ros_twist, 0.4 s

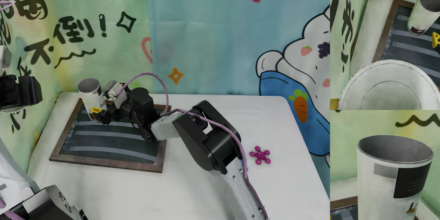R 418 254 143, 46 89 -5, 88 -45 13, 94. L 215 366 353, 57 14 -81, 27 -96 2, 78. Camera -118 -2 726, 65 5 -76, 7 -100 -1

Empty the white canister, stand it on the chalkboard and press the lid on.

right_twist: {linear: {x: -0.005, y: -0.006, z: -0.061}, angular: {x: 0.05, y: 0.12, z: -0.08}}
right_gripper: {position: 0.094}
left_twist: {linear: {x: 0.000, y: 0.000, z: 0.000}, angular: {x: 0.00, y: 0.00, z: 0.00}}
left_gripper: {position: 0.067}
